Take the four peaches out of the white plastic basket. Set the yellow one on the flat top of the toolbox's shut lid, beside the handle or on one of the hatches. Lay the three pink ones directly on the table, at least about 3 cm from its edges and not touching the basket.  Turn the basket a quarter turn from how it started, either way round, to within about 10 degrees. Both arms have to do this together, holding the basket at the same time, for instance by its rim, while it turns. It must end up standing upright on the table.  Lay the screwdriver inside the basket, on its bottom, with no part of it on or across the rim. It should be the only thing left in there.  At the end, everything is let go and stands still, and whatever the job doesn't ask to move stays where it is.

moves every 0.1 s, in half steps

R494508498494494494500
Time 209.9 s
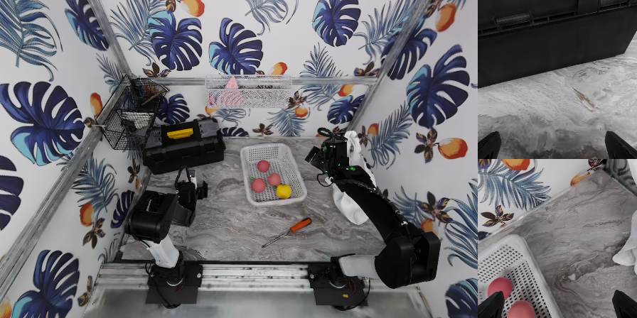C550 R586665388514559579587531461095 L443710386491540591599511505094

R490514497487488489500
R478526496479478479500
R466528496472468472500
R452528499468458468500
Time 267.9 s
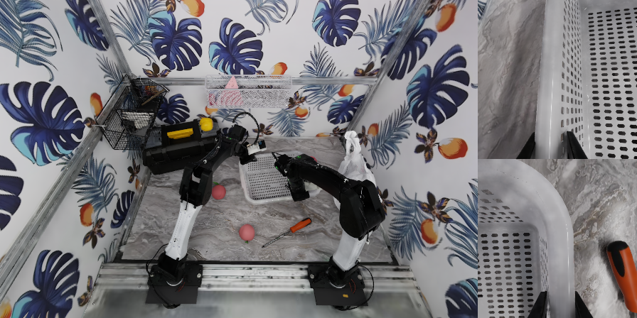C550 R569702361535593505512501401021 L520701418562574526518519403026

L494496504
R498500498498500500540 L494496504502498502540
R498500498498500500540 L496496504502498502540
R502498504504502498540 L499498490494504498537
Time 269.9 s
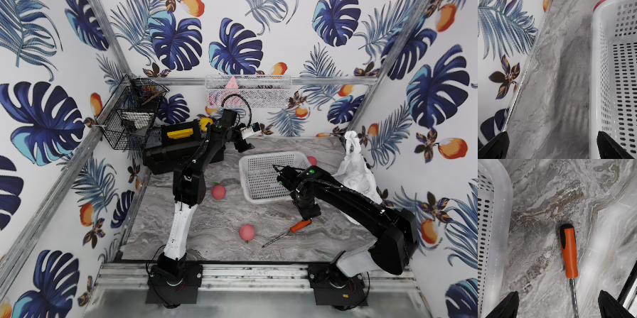C550 R566690338529595513535502406069 L514677426566564540524533409080

R492618466493478509495 L498550506492500505500
R493604480493482509500 L499546508494500504500
R487560493497488510500 L501536508
R486532497499492510500 L500520504
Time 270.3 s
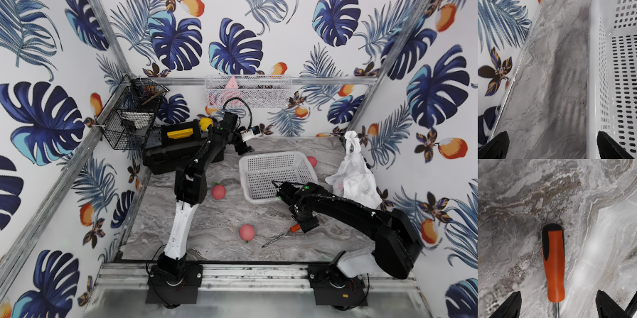C550 R567704335528595512542499409065 L514683426565566537523530407080

R486512499499494510500 L498504504
R492508495496496506500 L498494502
R495508488494496504500 L498494502
R497508486492496505500 L500494502
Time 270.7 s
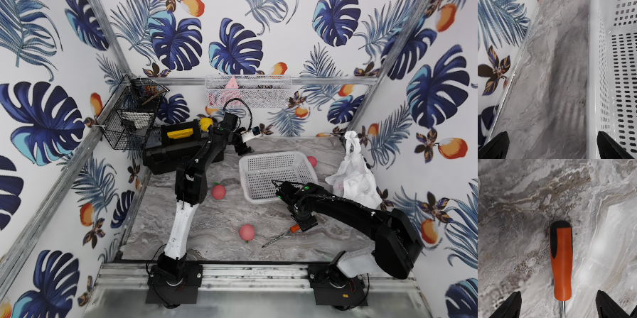C550 R566705336526596513543501410065 L514684426565566537523529407080

R497508488494498504500 L500494502
R497504492 L500494502
L498494502
L498494502
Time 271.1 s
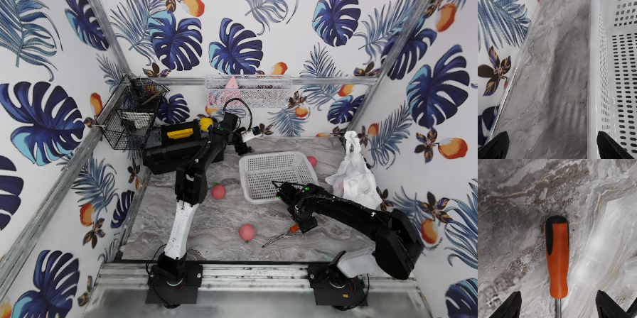C550 R565706334524596511543500410065 L514683426565566537523530407080

L498496502
hold
L498496500
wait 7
R501524508502500500500
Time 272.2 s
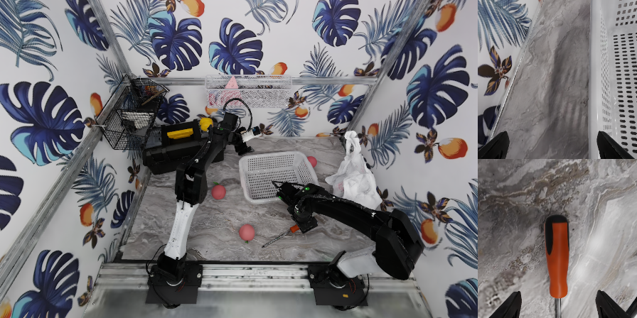C550 R565706334524596511543500410065 L514683426565566538523530408080

R499548516504498502500
R503564516
R503568516
R503558516502500500500
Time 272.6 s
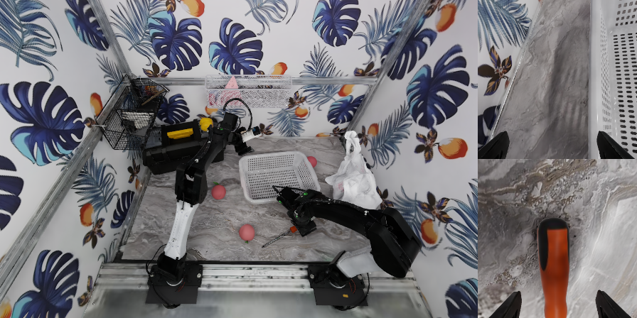C550 R567715334524597512544500410065 L514683426565566538523530408080

R503548516
R503536514500500498500
R507530508 L500496500
R504522506498500496495 L500496500
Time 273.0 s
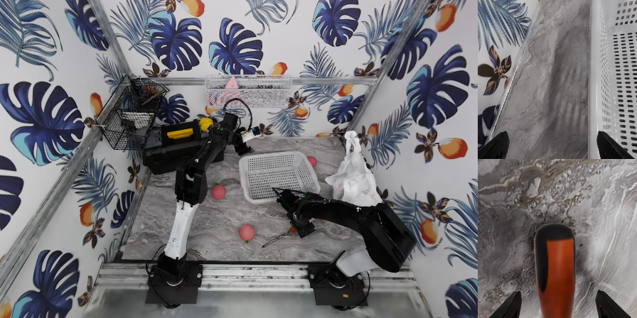C550 R567719335523597512544500410065 L514684426565566538523530407080

R504516504498500498495 L500496500
R502510506500500498490 L500494500
R504508504500500498490 L500496500
R504506502498500496490
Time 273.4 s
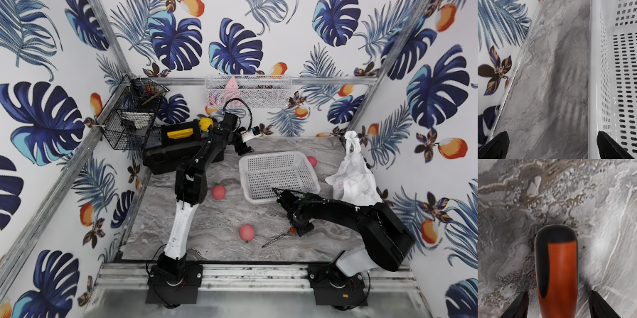C550 R567721335523597512544501410052 L514683426565566538523530408080

R504506502498500496490
R504504502498500496490
R502502504500500498490
R502498504502500500490
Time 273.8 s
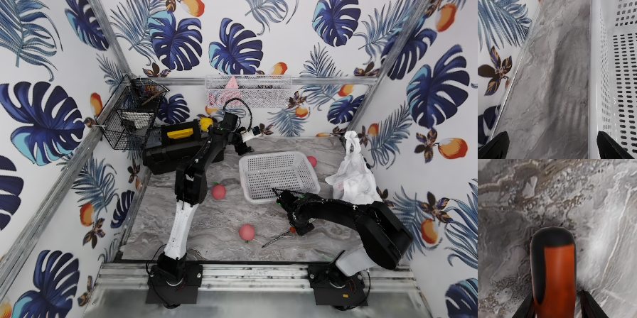C550 R568722335524596510544499410037 L514683426565566538523530408080

R500498504502500500490
R500498504502500500490
R500498502502500500490
R500498502500500500490
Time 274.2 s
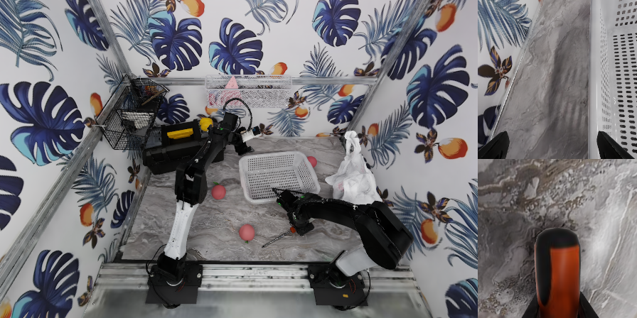C550 R568722335524596511544499410028 L514683426565566538523530408080

R500498502500500498495
R508476493496498496495
R513454485493498492495
R515414483491498493505
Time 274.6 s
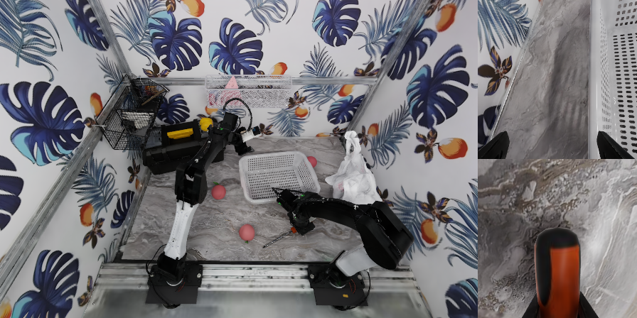C550 R568719334526596509544496410028 L514683426565566538523530408080

R515380483494496494500
R513356485496494496500
R515348481494494494500
R513352491494492494500
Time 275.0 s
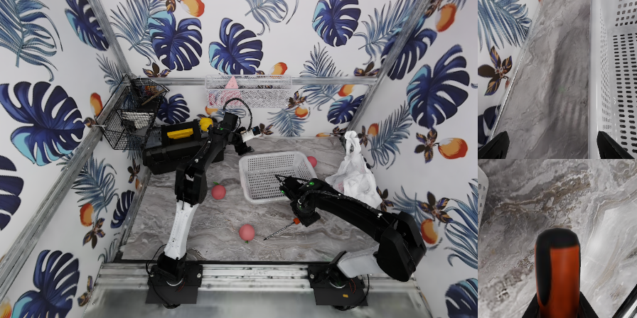C550 R567700336523596512546500411028 L514683426565566538523530408080

R510356505494492494500
R504398552496490496500
R498444592496490494500
R494490619493492492500
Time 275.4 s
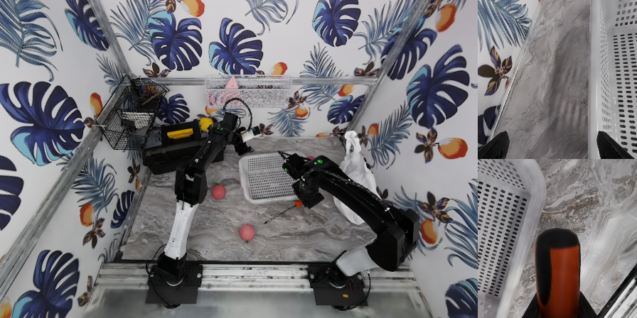C550 R566681348523596514548501412028 L514683426565566538523530408080

R489508629494490494500
R485504631498490498500
R483500633500490500500
R480500640502490502500
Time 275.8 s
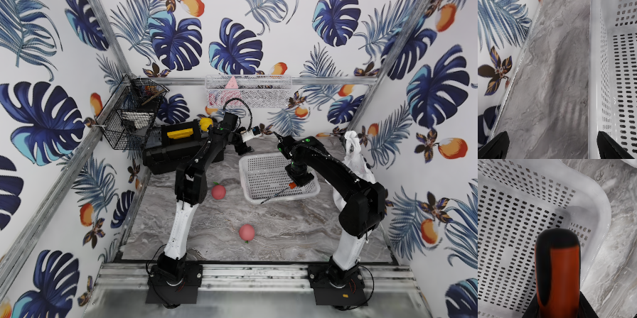C550 R563683371524596512550499413028 L514683426565566538523530408080

R480504642502492502500
R481536628506492502500
R482568612506494504500
R486602563504494502500
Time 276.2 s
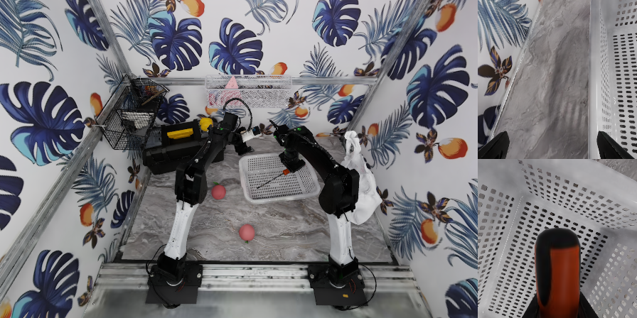C550 R561691391523596514551500414028 L514683426565566538523530408080

R485616543508496503500
R489610521506496504500
R489594517508498503500
R488564523510498505500
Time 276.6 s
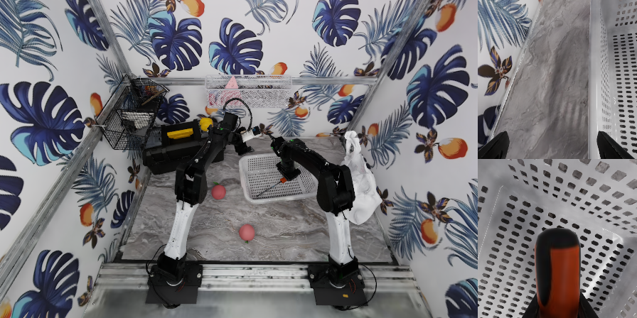C550 R561709391524596512553497415028 L514683426565566538523530408080

R489558519508498505500
R491548515506498504500
R493548511
R494540506
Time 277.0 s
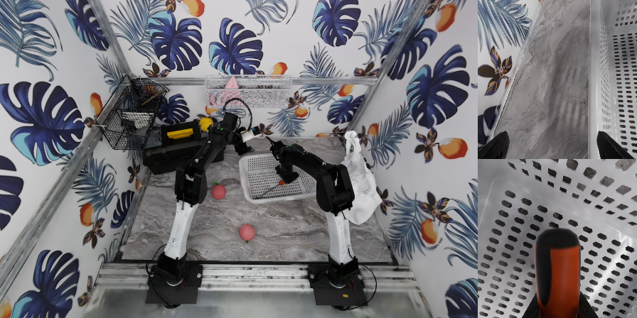C550 R561715392523596514553499415028 L514683426565566538523530408080

R496536502500500502500
R496526502
R496518504
R496514502
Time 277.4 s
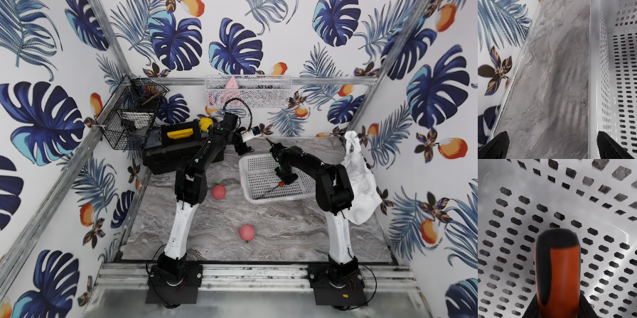C550 R561718392523596514553500415028 L514683426565566538523530408080

R496512500
R498512500
R498512500
R498512500
R498508498
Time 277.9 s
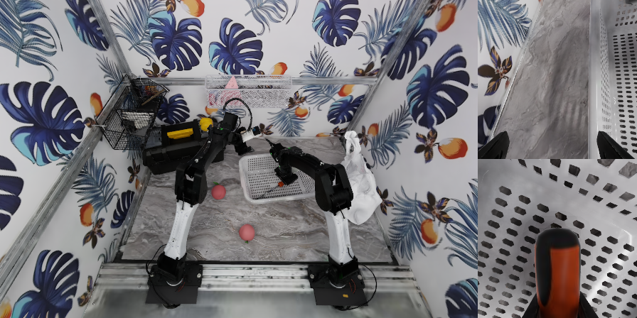C550 R560719392523596514553500415028 L514683426565566538523530408080

R498504498
hold
hold
hold
R498500500500500500523
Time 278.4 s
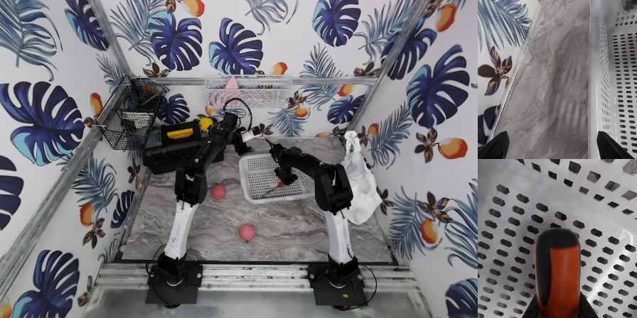C550 R560719392523596514553499415028 L514683426565566538523530408080

R498500500500500500523
R498498500500500500515
hold
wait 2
R496474498
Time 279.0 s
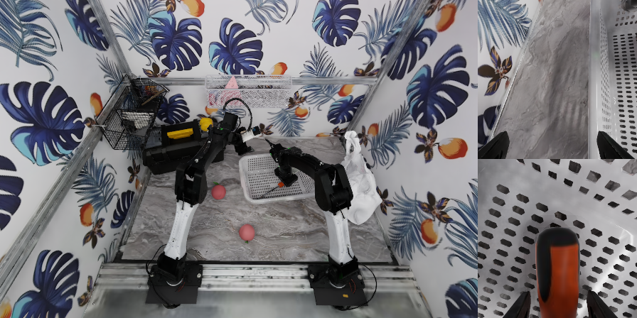C550 R560719392523596514553500415050 L514683426565566538523530408080

R494448496
R489404493
R485368489
R487344483
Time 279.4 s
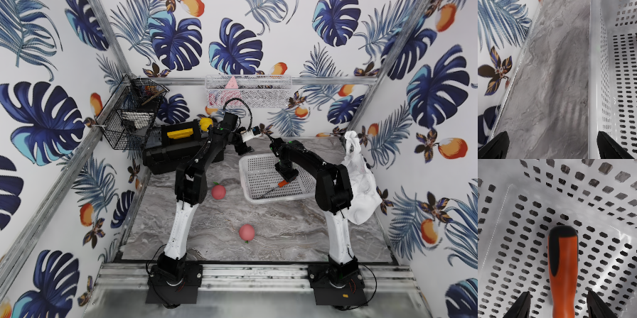C550 R560708394523596514553500415050 L514683426565566538523530408080

R484334473
R488360465
R495394458494500496500
R503448458488500495500
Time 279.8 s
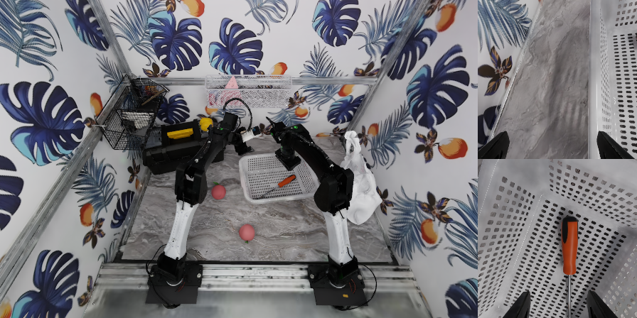C550 R557687394521596519553505415050 L514683426565566538523530408080

R506480466488500495500
R502498476490500495500
R499504484494500496500
R495502490
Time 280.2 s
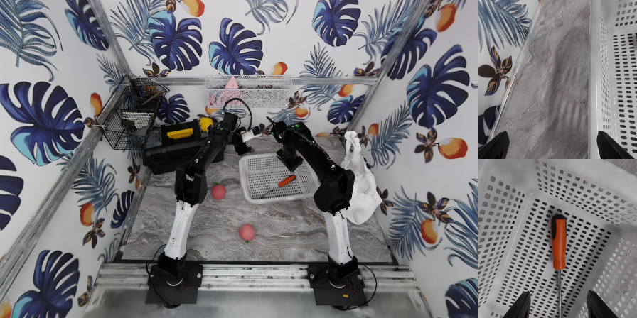C550 R558685391523596515553501415050 L514683426565566538523530408080

R495502492
R496502494
R496500496
hold
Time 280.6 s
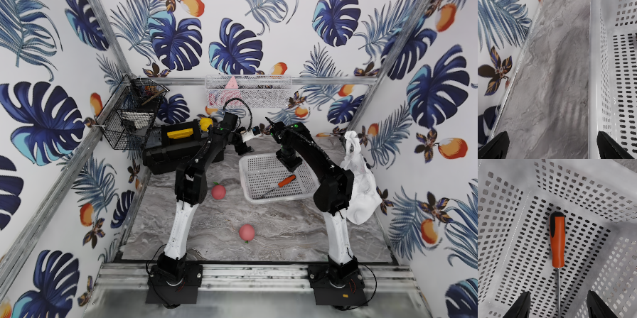C550 R557685390523596514553500415050 L514683426565566538523530408080

hold
hold
hold
hold
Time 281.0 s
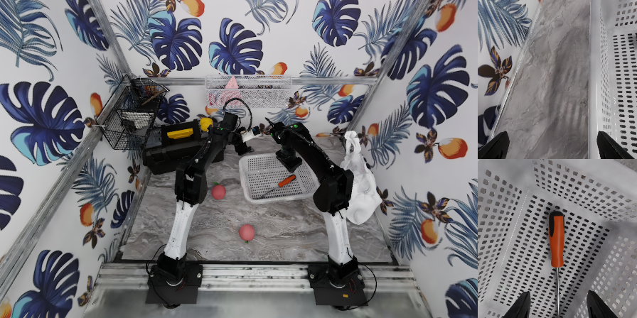C550 R557686390523596514553499415050 L514683426565566538523530408080

hold
hold
hold
hold
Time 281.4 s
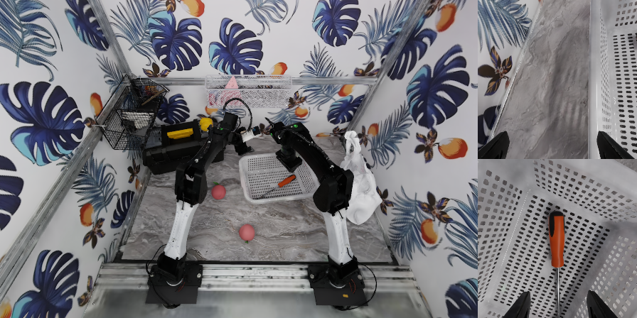C550 R557685390523596514553500415050 L514683426565566538523530408080

hold
hold
hold
hold
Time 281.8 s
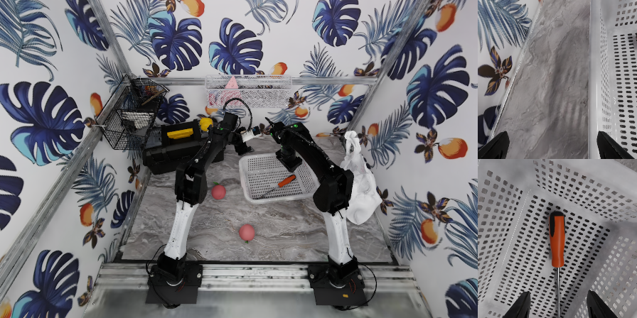C550 R557685390523596514553500415050 L514683426565566538523530408080

done
